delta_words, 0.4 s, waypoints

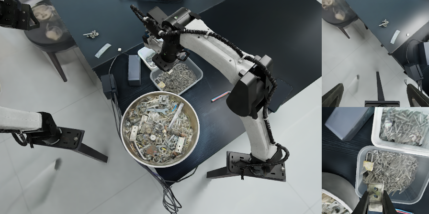R 19 630 415, -11 99 12, 69 -2 73, 20. L -417 451 454, 6 89 46, 99 1 -15, 94. Camera 770, 0 93 37, 100 0 0

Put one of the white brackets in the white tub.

R left 7 down 24 away 149 tipaway 16 cw 9 tipleft 13 close 20 L right 0
